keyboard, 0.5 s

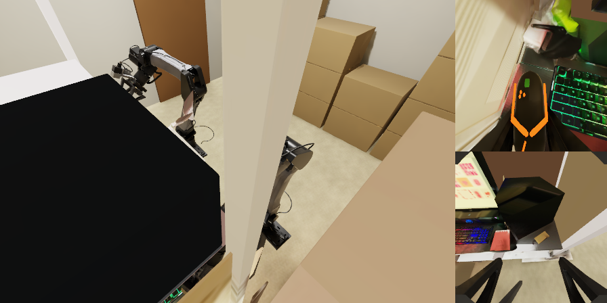R -460 499 837, -64 54 -54, -63 2 77, 92. L -77 730 158, -33 78 -53, -84 1 54, 42. Camera 1162, 0 71 70, 100 0 0

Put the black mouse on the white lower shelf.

L> a12 r14 w65 i1 e12 l1 x42
